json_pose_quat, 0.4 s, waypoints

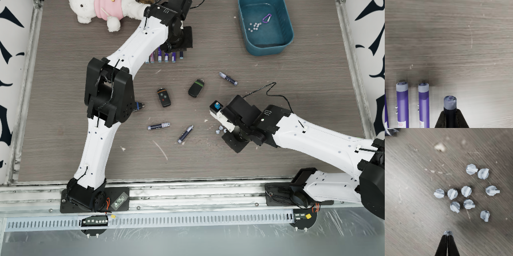R 178 -112 42, 17 17 -97, 70 -72 0, 2. L 495 39 46, 30 -17 -94, -2 -99 17, 11. Camera -44 26 861, 29 -2 -96, -3 -100 1
{"right": {"position": [0.178, -0.112, 0.042], "rotation": [0.048, -0.919, -0.374, -0.112], "gripper": 0.002}, "left": {"position": [0.495, 0.039, 0.046], "rotation": [0.085, 0.985, 0.005, 0.150], "gripper": 0.011}}

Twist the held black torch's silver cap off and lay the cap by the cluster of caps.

{"right": {"position": [0.179, -0.110, 0.019], "rotation": [0.046, -0.920, -0.373, -0.112], "gripper": 0.000}, "left": {"position": [0.499, 0.042, 0.013], "rotation": [0.078, 0.985, 0.012, 0.154], "gripper": 0.000}}
